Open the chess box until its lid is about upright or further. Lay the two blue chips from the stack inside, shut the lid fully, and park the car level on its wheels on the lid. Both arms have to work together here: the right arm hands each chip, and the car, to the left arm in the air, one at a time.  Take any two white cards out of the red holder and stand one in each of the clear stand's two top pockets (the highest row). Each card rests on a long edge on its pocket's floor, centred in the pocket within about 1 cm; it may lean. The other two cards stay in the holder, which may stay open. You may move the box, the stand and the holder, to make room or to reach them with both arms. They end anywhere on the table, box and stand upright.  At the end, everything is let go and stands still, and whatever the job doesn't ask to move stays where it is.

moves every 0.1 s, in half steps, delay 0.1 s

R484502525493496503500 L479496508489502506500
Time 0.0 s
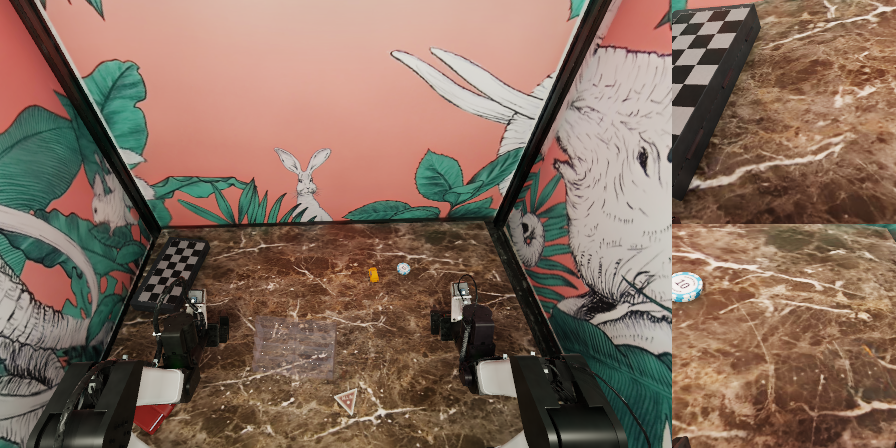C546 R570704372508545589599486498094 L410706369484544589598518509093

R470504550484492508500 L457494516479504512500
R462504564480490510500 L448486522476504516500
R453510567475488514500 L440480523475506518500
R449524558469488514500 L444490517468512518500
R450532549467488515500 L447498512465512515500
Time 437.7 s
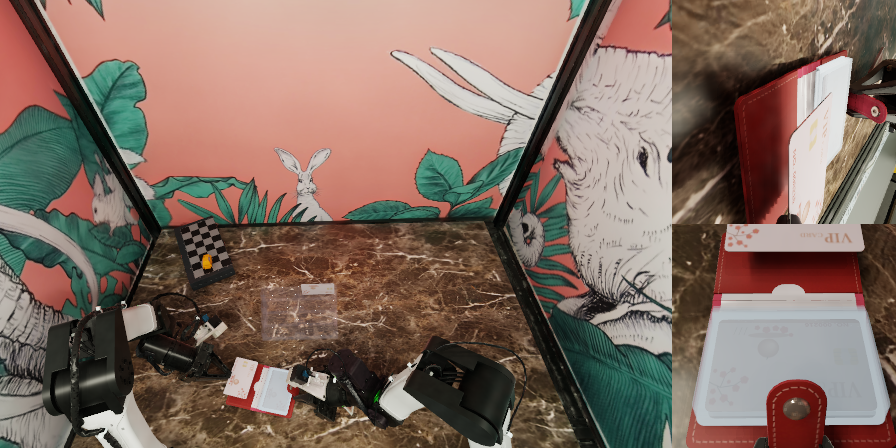C546 R472717321416552516518499598021 L434710329578561488560421489000

L505476492496500491500
L505480492495500493500
L507482495495498493500
L504488499
L503492501
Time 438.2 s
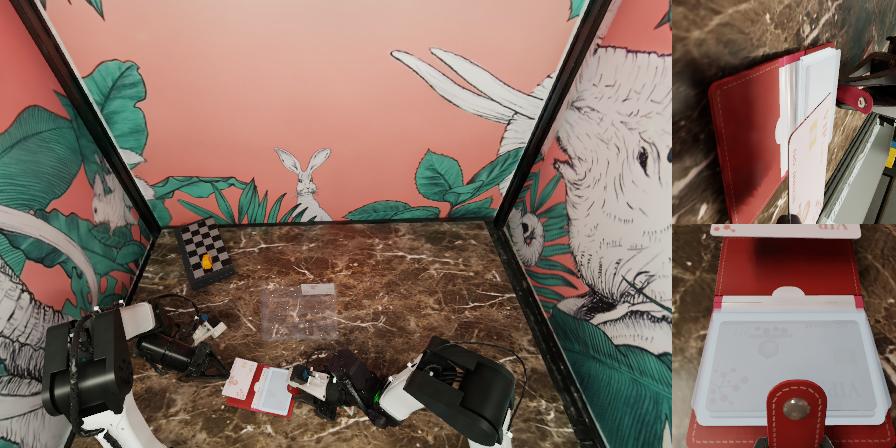C546 R472717321416552516518499598021 L434707328580558486558419491000

L501496502
hold
hold
hold
hold
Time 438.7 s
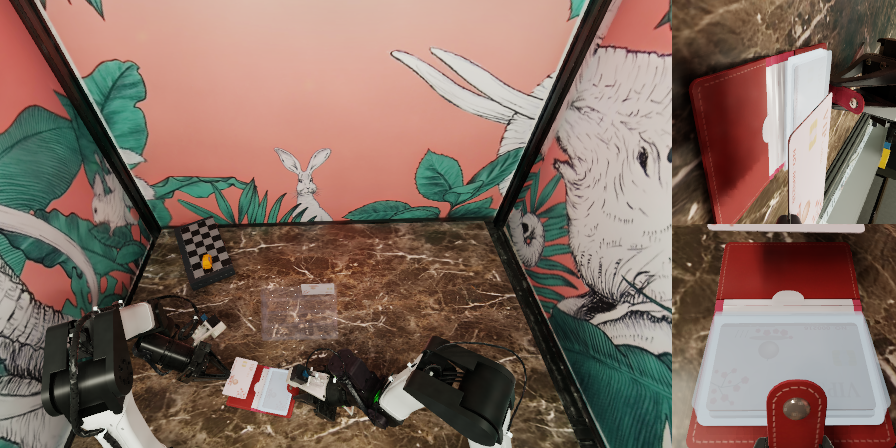C546 R472717321416552516518499598021 L434707328581557486557418492000

R500500500500500500519 L504482509510512509500
R500500500500500500519 L507464519520522518500
R500498500500500500514 L509450524528530524500
R498492501 L512446519530536529500
R511474502499498492500 L508454514527536531500
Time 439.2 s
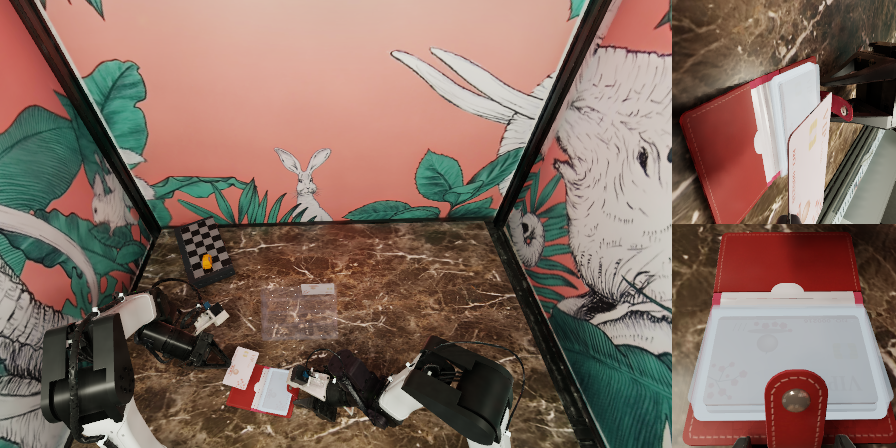C546 R472718321417553516518499598039 L436699334575565487561425474000

R525458503499496481500 L505464513525536533500
R545440500497496475500 L503472514523534532500
R558426500499496475500 L502476516525532531500
R557446498498496477500 L499484513521526526500
R564458488495496476500 L497488514521524526500
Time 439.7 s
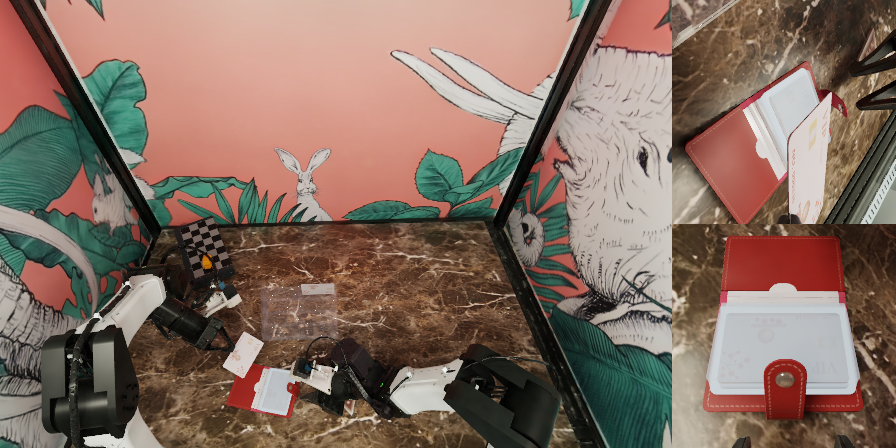C546 R479708321422561515517498598039 L438692338562578486564440451000

R569462484493496475500 L496488517521524526500
R573452483494496479500 L497486520523524528500
R548454490498496488500 L500480528530528529500
R525470493499496492500 L502478533535530531500
R510488492498496494500 L503476542538532533500
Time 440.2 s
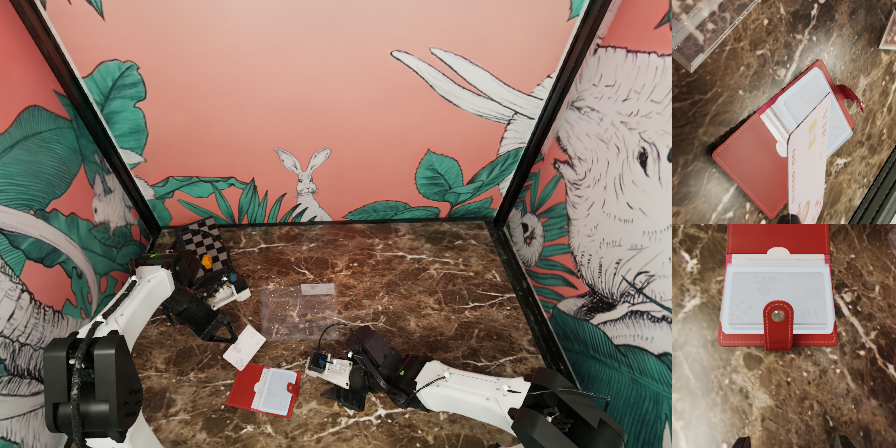C546 R490702320430571514517498598039 L440689342549586488562455435000

R502490495 L503476548541532534500
R498482501 L501478553543530535500
R495480504504498505500 L502480557548530535500
R493478505504498505500 L503480563550528535500
R493480503502498506500 L505476569551528534500
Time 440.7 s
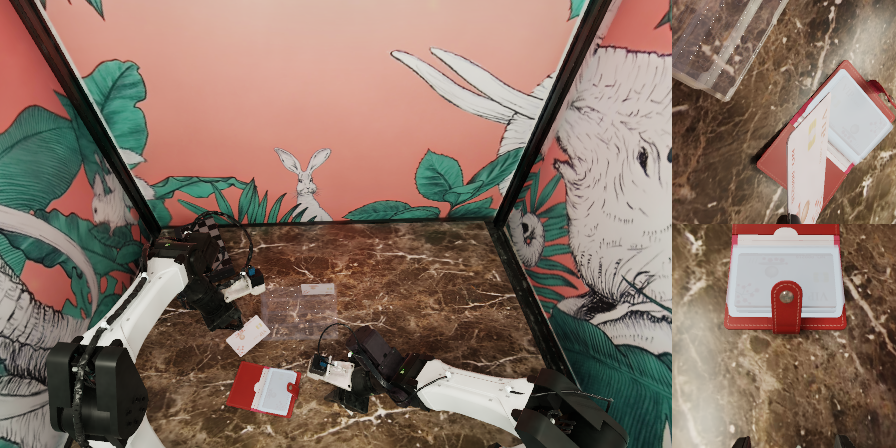C546 R491703319432573512516499599039 L443685348533594498552480417000

R494484502 L507472574553526533500
R496492501 L508472576555526533500
L510470577557524532500
L512468581559524531500
L515464584563522530500
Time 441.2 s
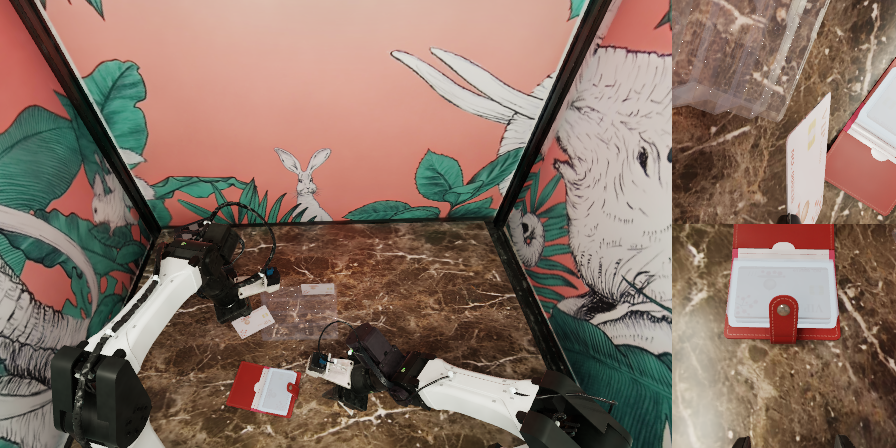C546 R490701319431571512516498599039 L446682356519597515537507407000

L517464585563520530500
L520466587565518529500
L521472584562516528500
L523476583564514527500
L524472585565514525500
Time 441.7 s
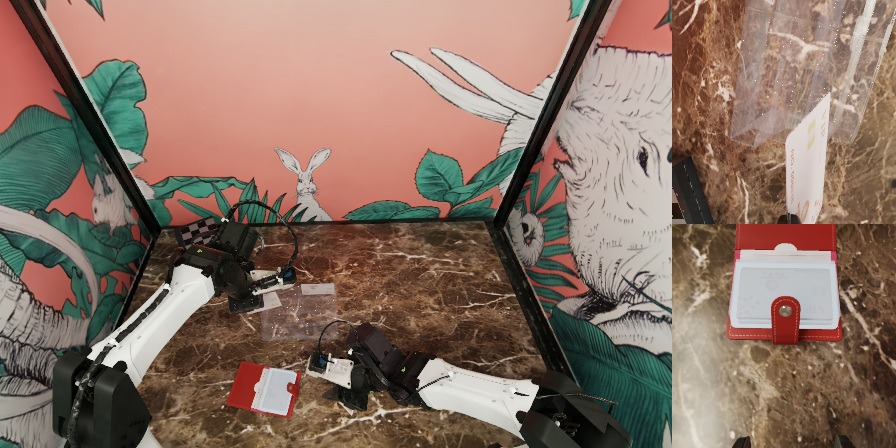C546 R490701319431571512516499599039 L451680366509591540519537409000

L527472582568510521500
L526470580565508518500
L524468574561504513500
L522464569555502509500
L518464559549500505500
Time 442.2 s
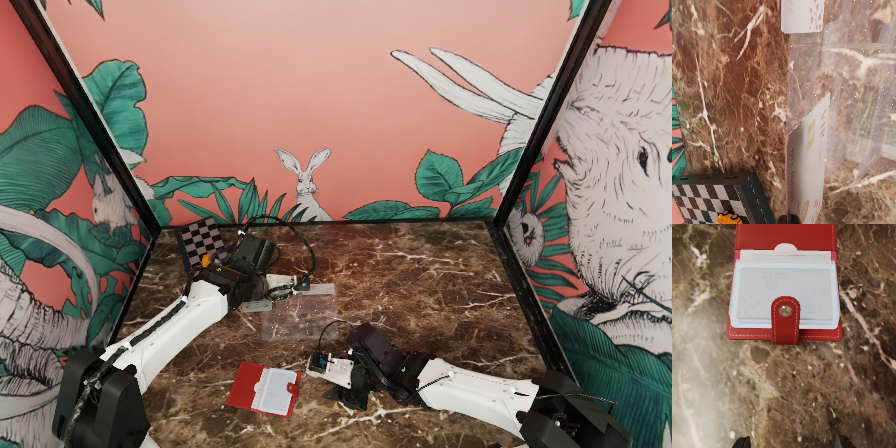C546 R490701319431571512516499599039 L455683374505580559505559420000

L517466551544498503500
L518468547541498501500
L516468543539498502500
L516470541539498502500
L514470537535496502500
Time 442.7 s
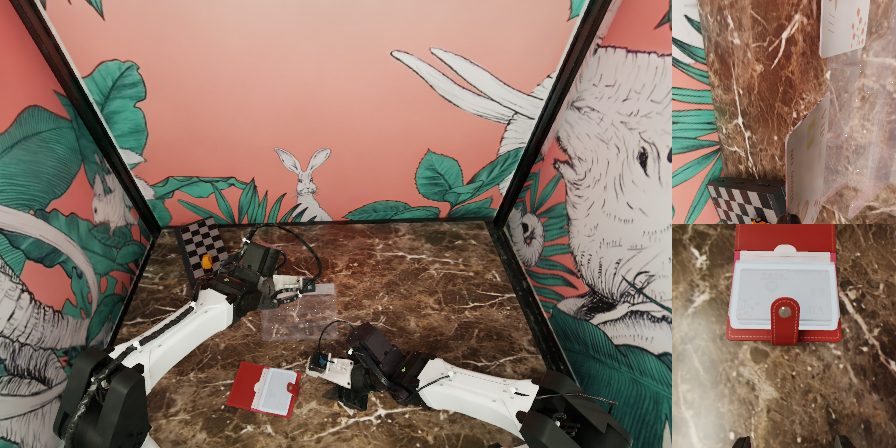C546 R490701319430571512516499599039 L457683378504572569500569428000

L512470532530496499500
L509468529525494499500
L507472523521494499500
L505476519518494497500
L505478519518494497500
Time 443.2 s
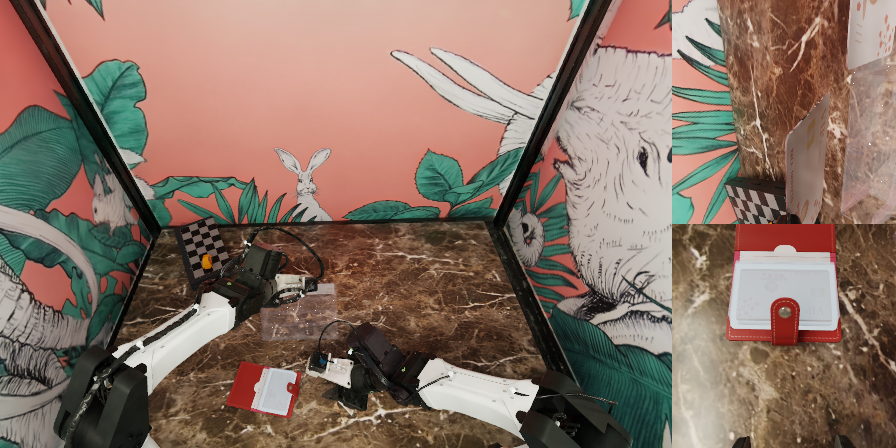C546 R490700319430571512516499599039 L458682380504569573499573431000

L505478519518494497500
L506480517516496498500
L505482513514496497500
L502484512509498496500
L500488506505498496500
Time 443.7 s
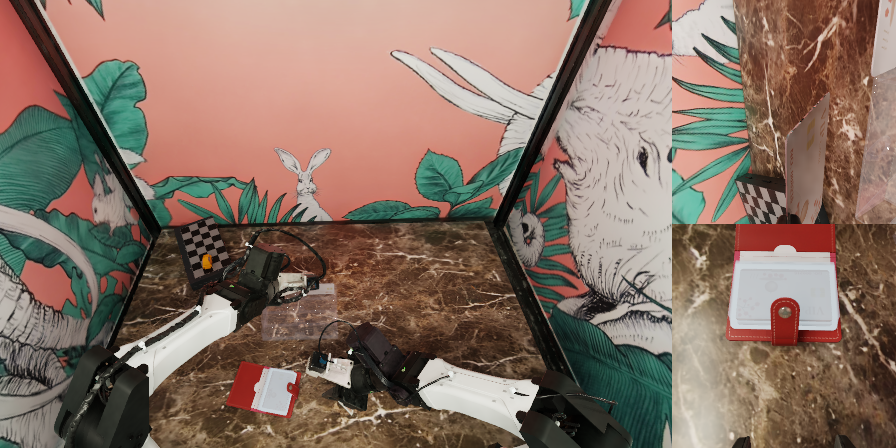C546 R490700319430571512516499599039 L459680382502564577500577436000

L501492504
L500494500
L500496500
hold
hold
hold
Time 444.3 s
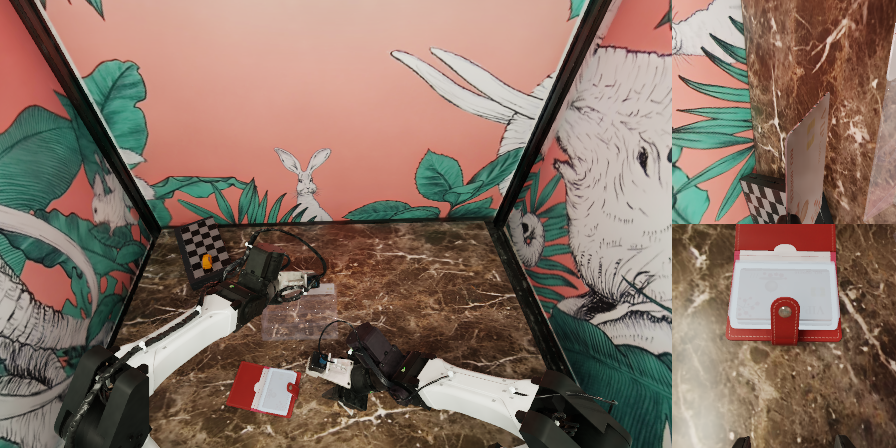C546 R490701319431571512516499599039 L459680382503563578501578437000

hold
hold
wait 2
L500500496487500501500
L499500492472500500500
L499504487461500500500
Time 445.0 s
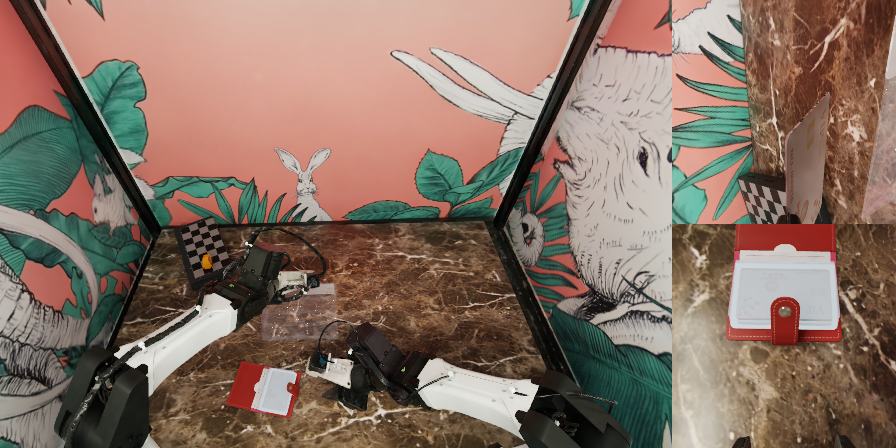C546 R490701319431571512516499599039 L459677382503565576502576435000

L500524483451500501500
L491554471440498506500
L488566464432498507500
L489560466446500505500
L488552468462500506500
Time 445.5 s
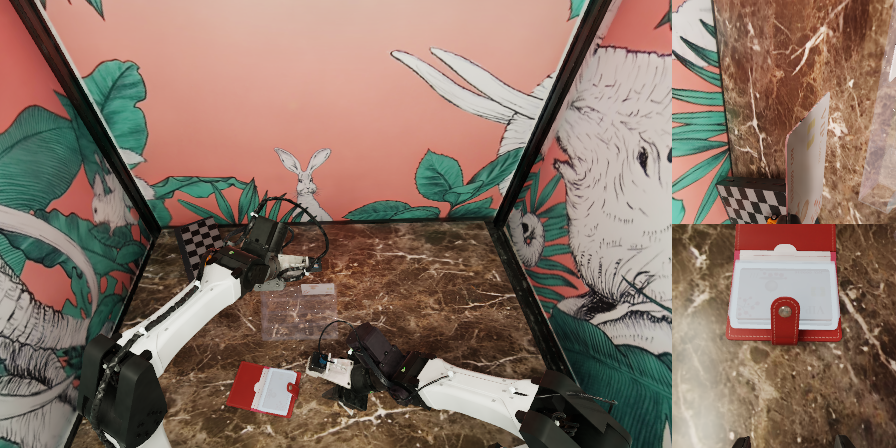C546 R490701319431571512516499599039 L460675383503580560504560420000

L489548470472500506500
L493540481480500503500
L496534491486500503500
L499530496488502502500
L497526499490502502500
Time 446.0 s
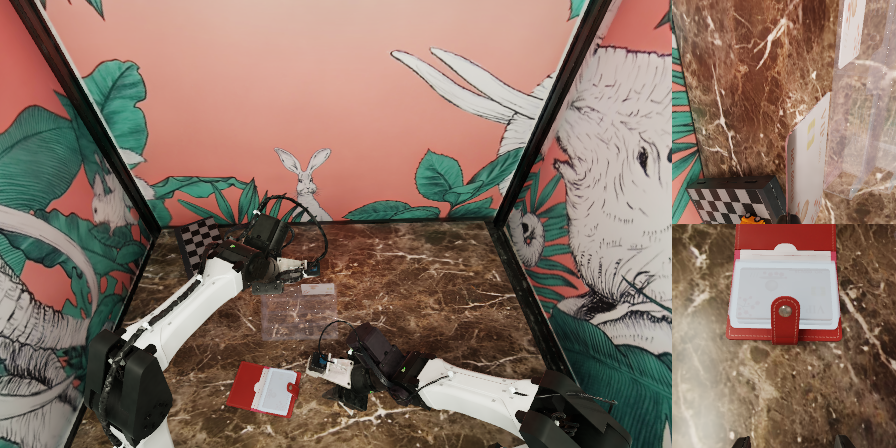C546 R490701319431571512516499599039 L459679379502585553502553415000

L497516499
L498504501
hold
hold
hold
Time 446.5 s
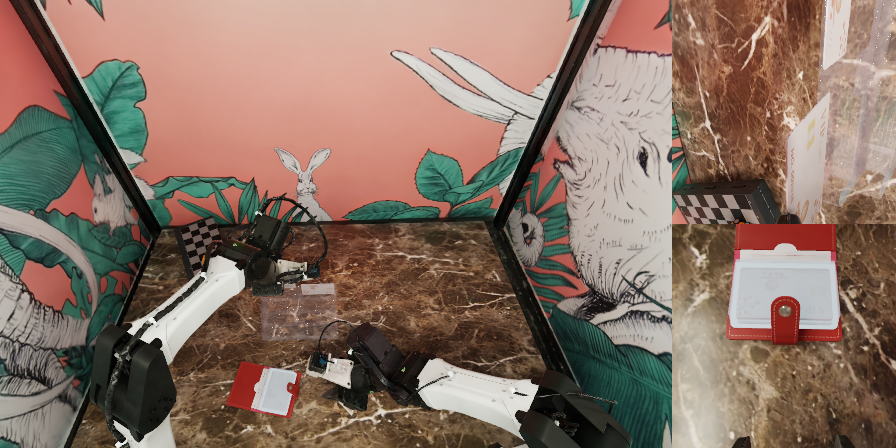C546 R490701319431571512516499599039 L459680379502587550503550413000

hold
hold
L500502500
L500504500
L500506500503498501500
L500508500
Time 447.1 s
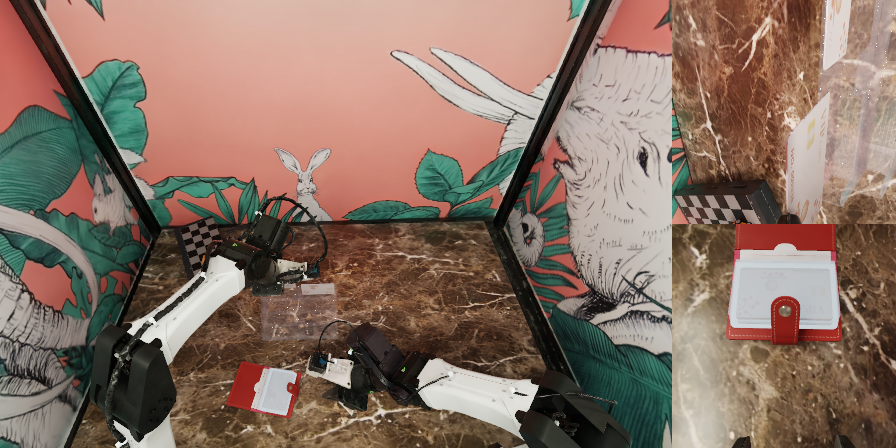C546 R490701319431571512516499599039 L459680379502587550502550413000

L500508500
L499510498
L499520496
L499530496
L499534496
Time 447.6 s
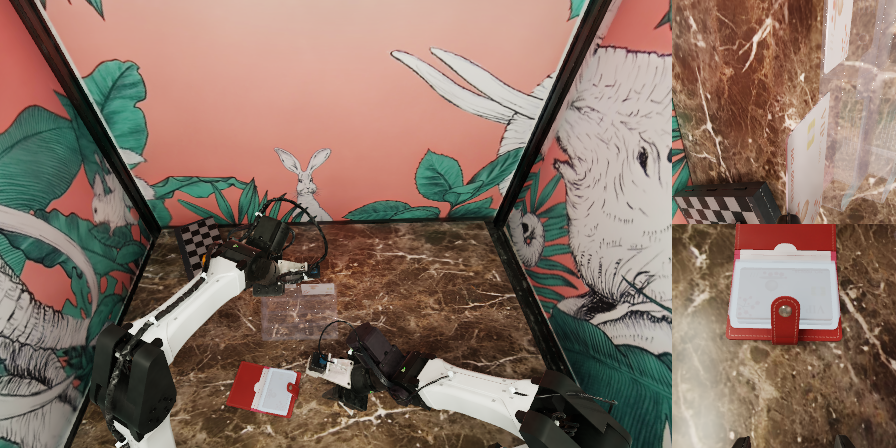C546 R490701319431571512516499599039 L459683379502587549502549413000

L501528502
L501518504
L501514504
L501516504
L500520500
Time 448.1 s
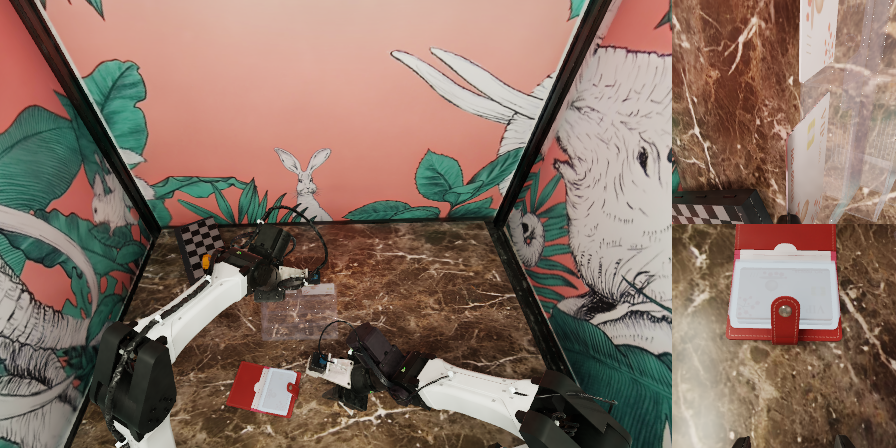C546 R490701319431571512516499599039 L459687379502587550502550413000

L500522500
L500520500
L500516500
L500510500
L500506500
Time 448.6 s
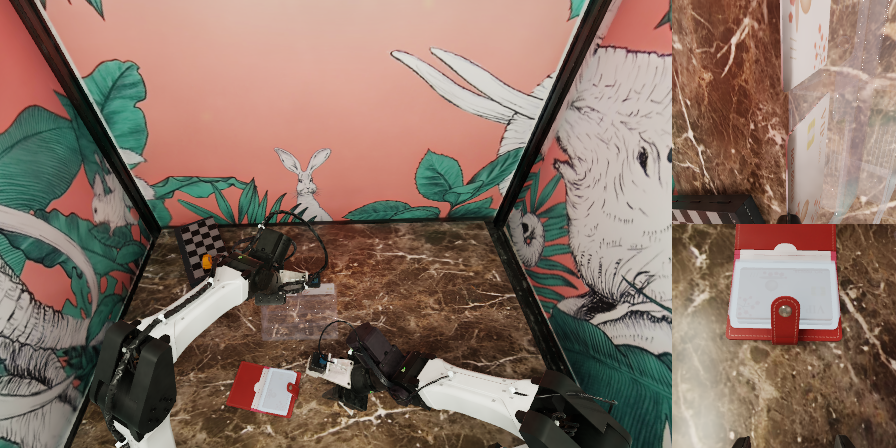C546 R490701319431571512516499599039 L459690379502586550502550414000

L500506500
L499506498
L499506498
L499506498
hold
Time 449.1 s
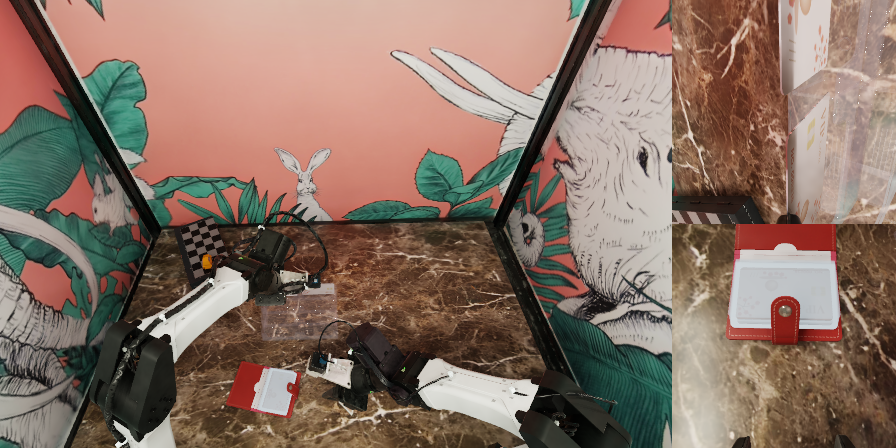C546 R490701319431571512516499599039 L459690379502586550502550414000

hold
hold
hold
hold
L500500500500500500514
L500500500498500501514
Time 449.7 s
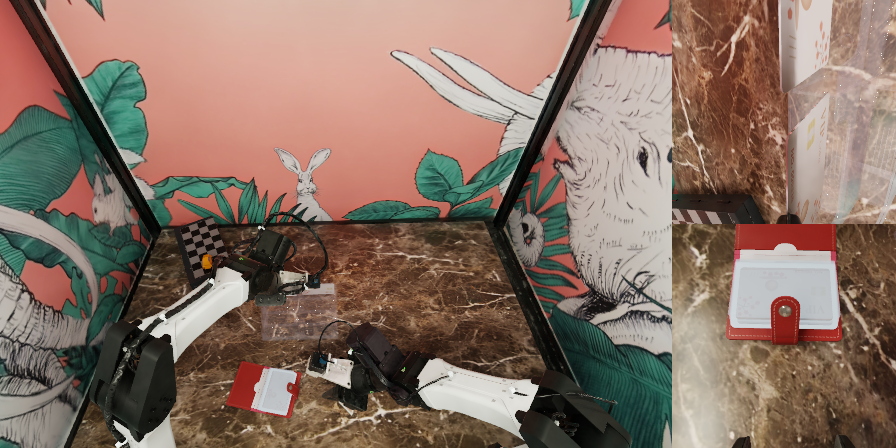C546 R490701319431571512516499599039 L459691379501586551502551414003

L500500500498500501511
hold
hold
hold
hold
hold
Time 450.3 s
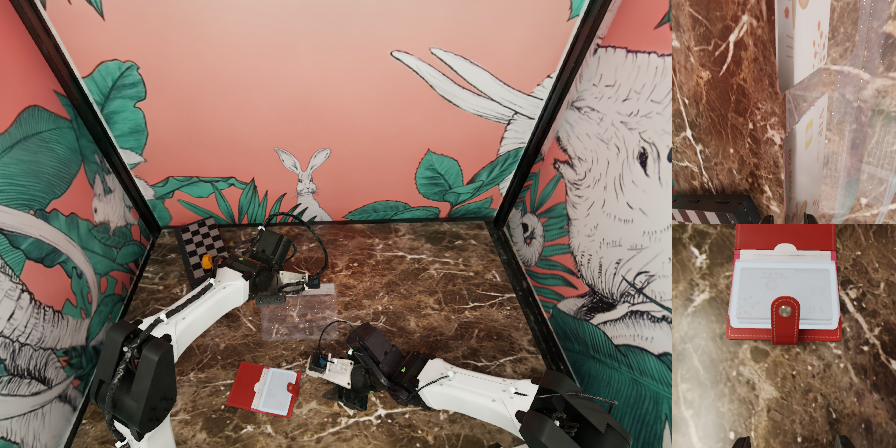C546 R490701319431571512516499599039 L458691379501587550502550413013

L501464485502500499506
L501432468502500499506
L499398464
L502364467505500496500
L500388477507500495500
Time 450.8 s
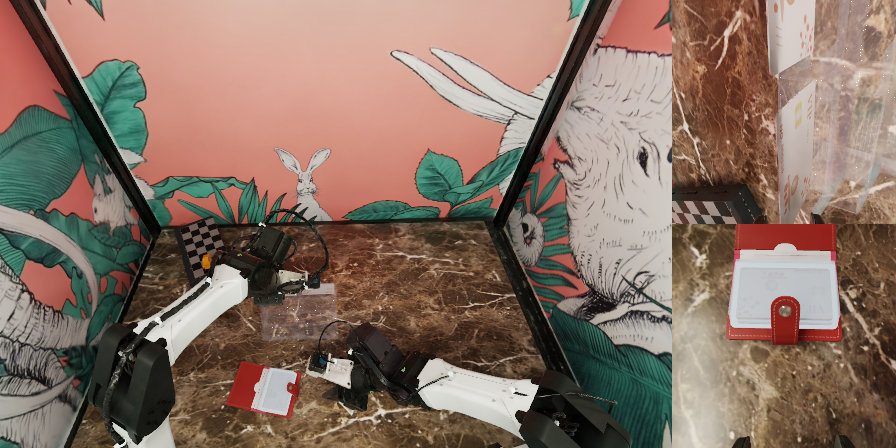C546 R490701319431571512516499599039 L459682376501587549502549413019

L493436477
L490482474
L495496481
L497494486
L498492490
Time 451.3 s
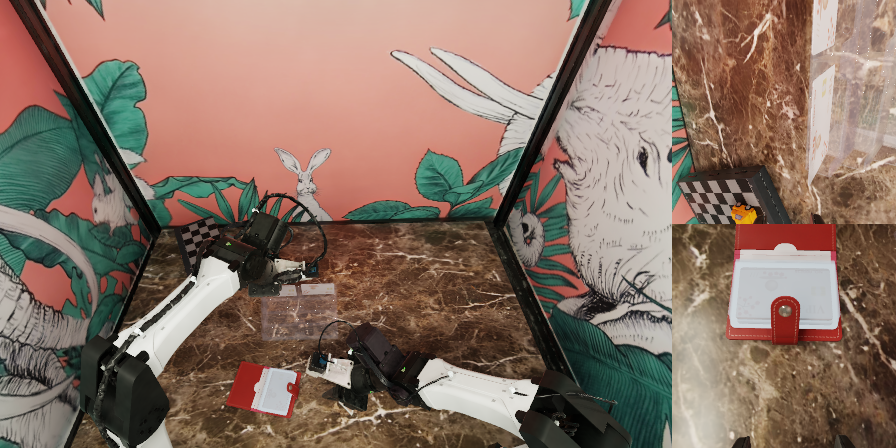C546 R490701319431571512516499599039 L458675374501587550503550413019

L499490492
L499492492
L500494494
hold
hold
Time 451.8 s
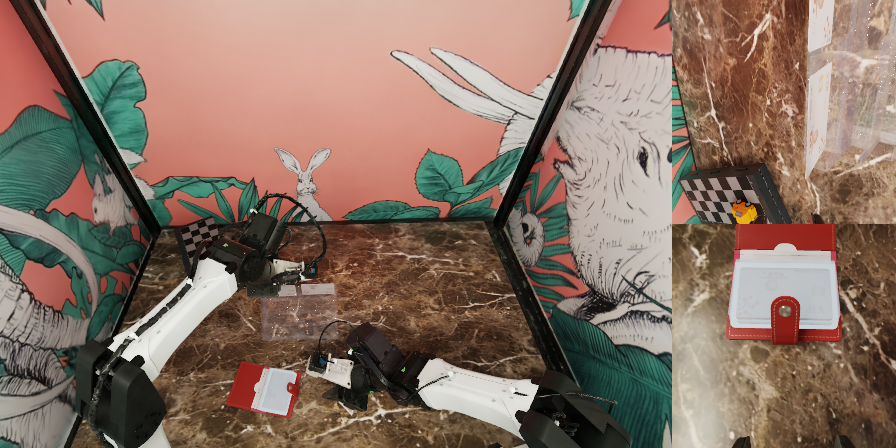C546 R490701319431571512516499599039 L458673373502586551503551414019

hold
hold
hold
hold
hold
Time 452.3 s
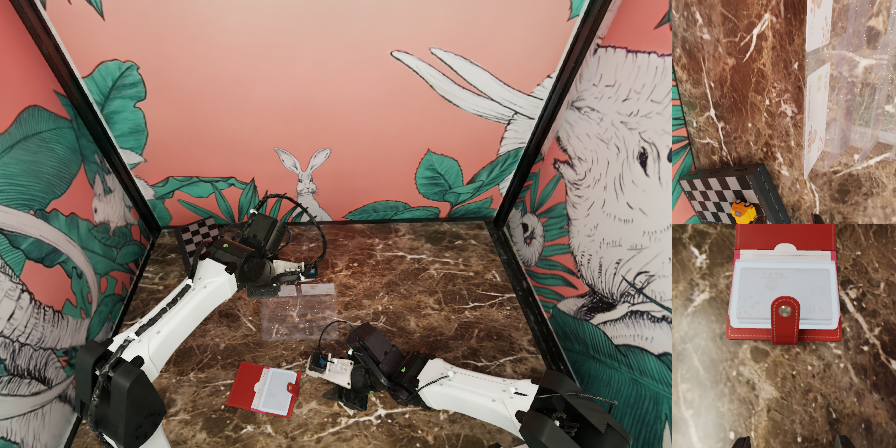C546 R490701319431571512516499599039 L458673373501586550503550414019

hold
hold
hold
hold
hold
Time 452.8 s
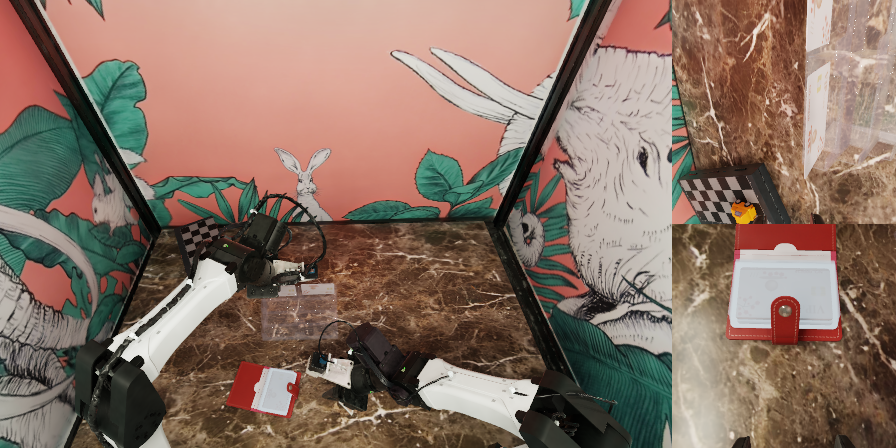C546 R490701319431571512516499599039 L458673373501586551503550414019

hold
hold
hold
hold
hold
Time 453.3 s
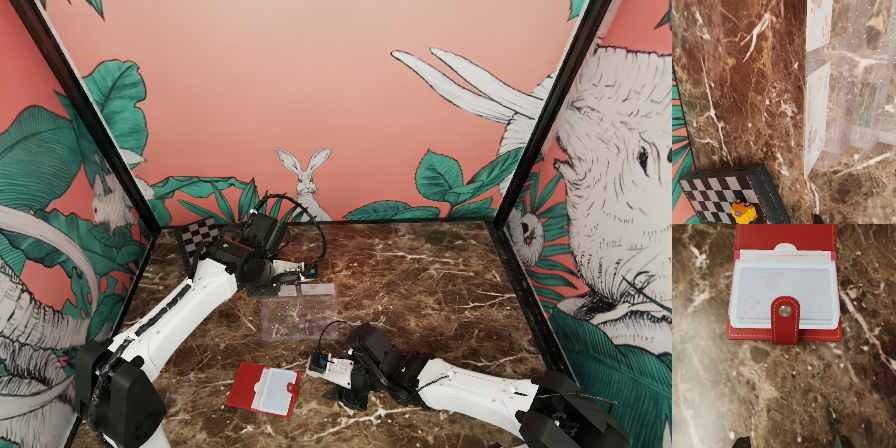C546 R490701319431571512516499599039 L458673373501586551503550414019

done
